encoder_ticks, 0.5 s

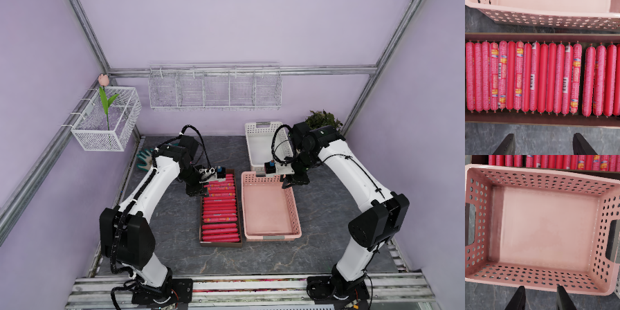R joints 22 103 107 -89 -19 -74, 297 -127 209, -4 34 -94, 100 10 -1, 28. L joints -15 94 86 -71 20 69, 303 158 169, 7 -38 -92, -100 -8 -5, 49. Camera -113 67 870, 64 -1 -77, -2 -100 0
2296,3225,3271,1033,1835,1211,28,1872,3117,3026,1235,2279,2833,49

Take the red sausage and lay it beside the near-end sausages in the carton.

2296,3225,3271,1033,1835,1211,27,1885,3166,3111,1150,2291,2869,50
